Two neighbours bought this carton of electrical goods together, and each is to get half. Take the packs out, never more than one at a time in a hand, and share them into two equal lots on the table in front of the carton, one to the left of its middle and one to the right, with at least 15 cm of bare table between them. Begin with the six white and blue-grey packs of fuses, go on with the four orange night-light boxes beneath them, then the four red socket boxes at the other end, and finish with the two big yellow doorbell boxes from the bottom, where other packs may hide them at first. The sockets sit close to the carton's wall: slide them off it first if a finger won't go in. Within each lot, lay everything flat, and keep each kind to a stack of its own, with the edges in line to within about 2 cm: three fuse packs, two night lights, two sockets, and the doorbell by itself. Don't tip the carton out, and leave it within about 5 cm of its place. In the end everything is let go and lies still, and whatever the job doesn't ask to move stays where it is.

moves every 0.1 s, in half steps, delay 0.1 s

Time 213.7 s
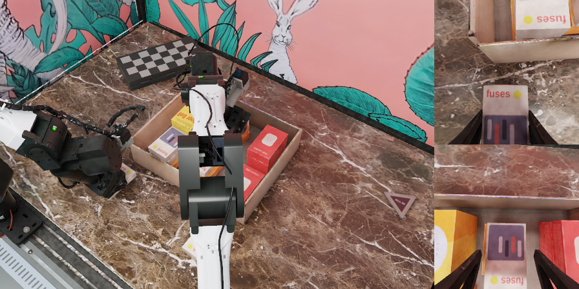C549 R507680425534584542582496442075 L438688388526586544580506441056

R501506507 L525518504498502490500
R502502505 L520512504498502492500
R501504503 L513514505498500495500
R502504501 L509510505
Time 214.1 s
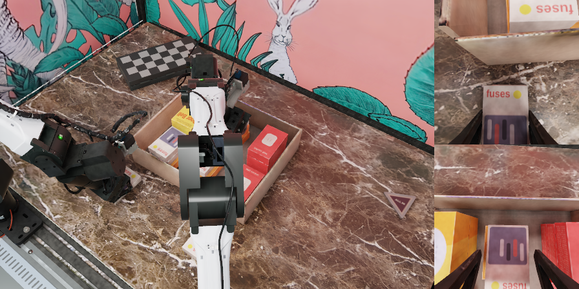C549 R507681426534583544582497442075 L440692388529585544580503440056

R500506500 L505506503
R500506500 L505500503
R500506500 L505500503
R500506500 L505500503
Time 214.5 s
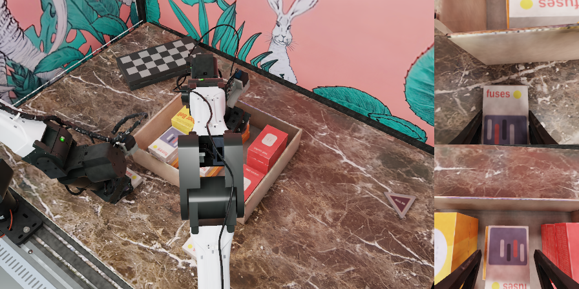C549 R507681426534583544581498442075 L440693388529585544580503440057

R501504498 L505500503
R500502500 L505500503
L505500503
L506500501
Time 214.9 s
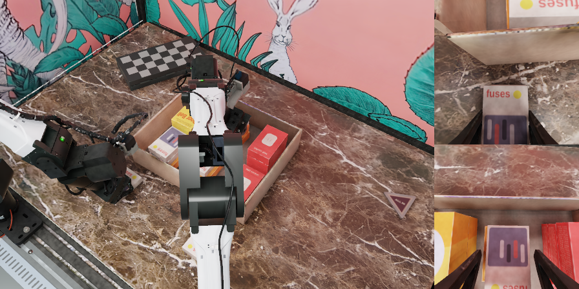C549 R507681426534583543581498442075 L440693389530585544580503441056

hold
hold
hold
hold
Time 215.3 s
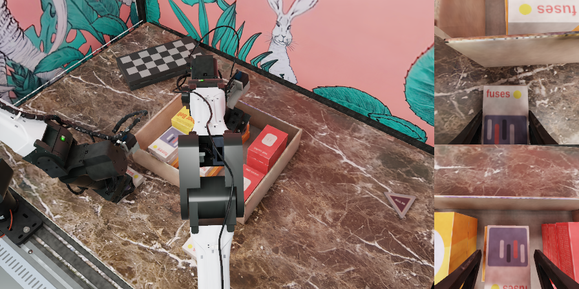C549 R507681426534583543581498442075 L441693389531585543580501441057

R500498500499500497494 L498500499500502500519
R500498500501500498494 L498500499500502500519
R500498500500500500489 L498500499500500500512
R498498499500500500489
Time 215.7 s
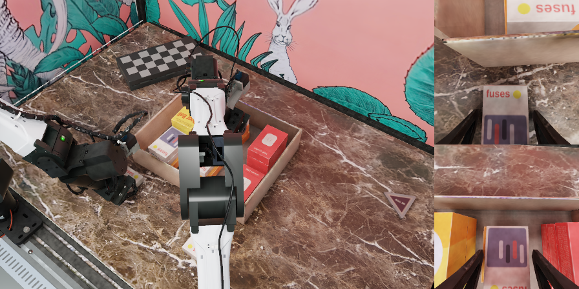C549 R507682426534583543581497441068 L441693389531585543580502440074

R498498499500500500489
R497498501500500500489
R498498499500500500489
R500498500500500500494
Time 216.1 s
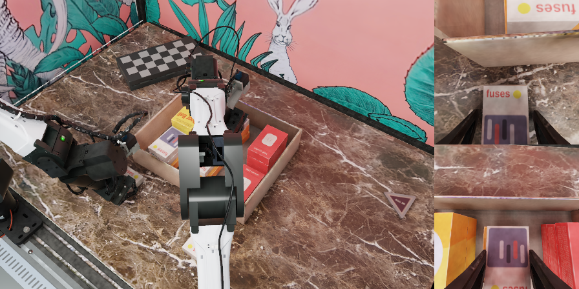C549 R507682426534583543581497441057 L441693389531585543580502440074

R500498500500500500494
R500498500500500500494
R500498500500500500504
R500482500
R500466500
R500430475 L499484502
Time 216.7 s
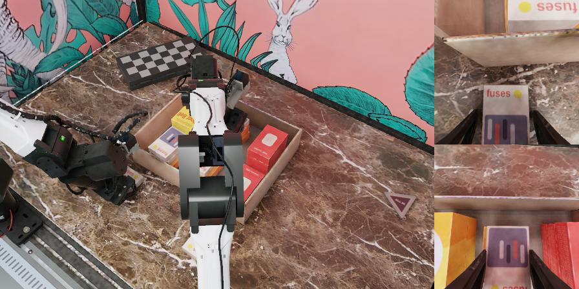C549 R507681426535584543581497441057 L441693389531585543580502440074

R498400452 L499470502
R497406394 L500428500
R496402349507502499500 L504390500
R488414326512502499500 L516364525495500504500
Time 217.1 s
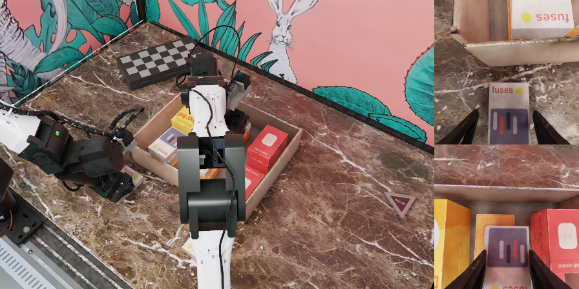C549 R508677415535586537581492441057 L440688389531585543580501440074

R480428342520502501500 L513362548492502511500
R467448353521502502500 L529418586482502525500
R461466352518504500500 L549468603473508533500
R449472353515504501500 L585510583466514539500
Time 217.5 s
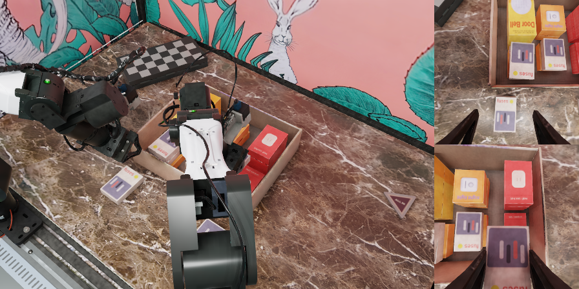C549 R505670384535586537580492441057 L447666400530586542584497445074

R440472353515506501500 L611520552463518532500
R440492357513508500500 L595512517472518519500
R444514357509510500500 L567512502484514509500
R471536396504512500500 L522512493492510507500
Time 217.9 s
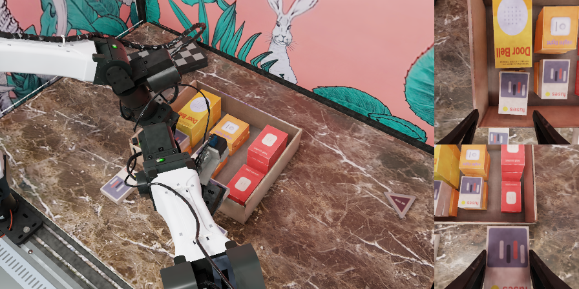C549 R493668361534584543582497443057 L464669411518594527582501443074

R493544435503514499500 L507508495494508506500
R511526474504514497500 L508500498496506503500
R510508490505508498500 L510498498
R504496500507504499500 L512498499
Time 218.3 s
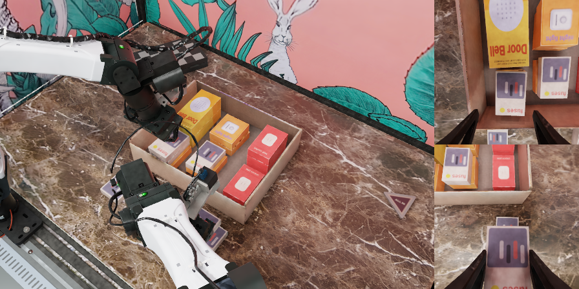C549 R490674350536584540579495439057 L464670410516596525581501441074

R503496499505502498500 L511498501
R504498497 L508498502
R504498497 L504500500
R504498497
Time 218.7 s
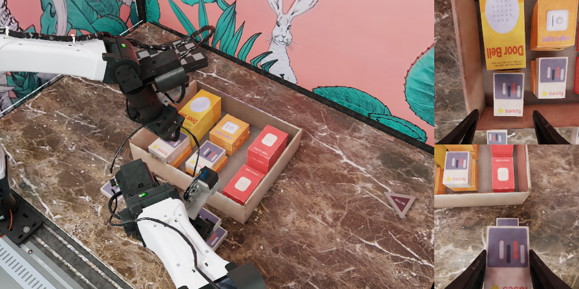C549 R490674350536584541579496438057 L465670410517596524580501440074

R504496497
R503496499
R500496500
hold
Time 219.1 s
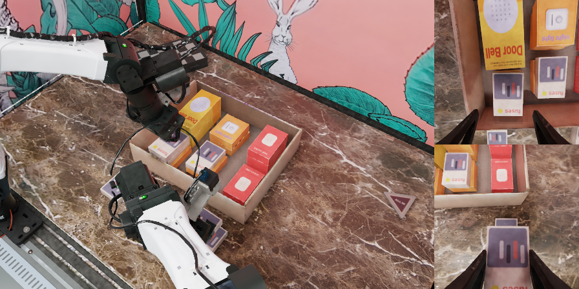C549 R490674350537583542578496438057 L465670410516596523580501440074

hold
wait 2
R504516509 L507520504
R509534516 L515540510
R516556525 L515554510
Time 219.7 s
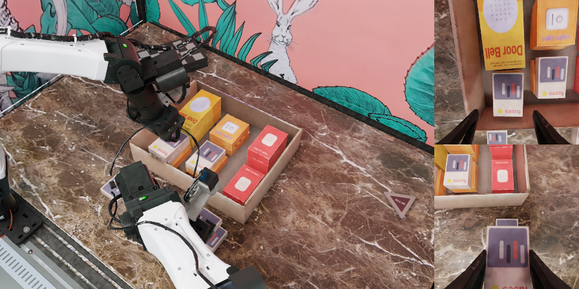C549 R490675351536583543579497438057 L466671410516596523580501440074

R519572533 L511558508
R511566531 L502552505
R501552528501494503500 L500546504
R492534523503494506500 L498532504
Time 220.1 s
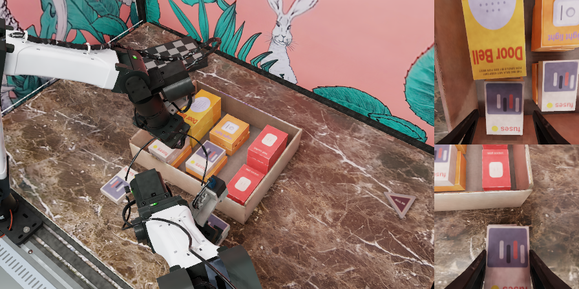C549 R494684353539582541577494437057 L468678411516596523580501439074

R491528518502494505500 L498522504
R492528511499496506500 L495516502
R494528506497496505500 L492514502
R496524503495498504500 L490516502
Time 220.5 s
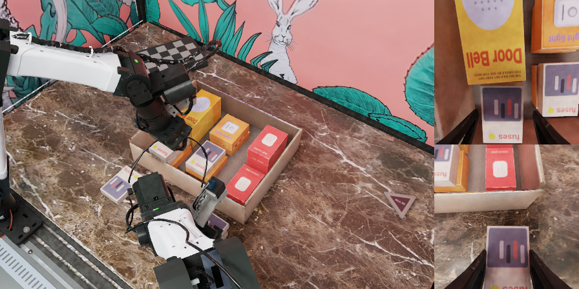C549 R494687355538581544578497438057 L469679411517596524580501439074

R495520502495498504500 L490516502
R495516502495496504500 L491512500
R495514502494496503500 L496506500
R496514500494496503500
